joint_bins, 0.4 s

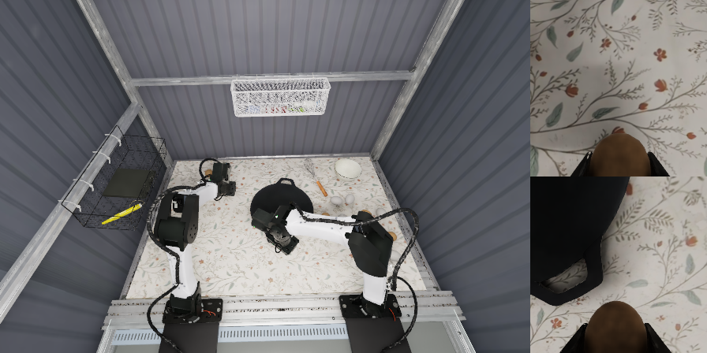R joints 59 110 81 -62 10 102, 206 -21 71, 14 -10 -99, -68 -73 -2, 41. L joints -10 117 76 -13 -3 -2, 500 223 58, 60 -6 -80, -12 -99 -1, 41. Camera -132 45 890, 64 0 -77, -2 -100 -2

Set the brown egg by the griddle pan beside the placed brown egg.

141 143 144 128 128 121 102 141 162 183 107 129 129 100
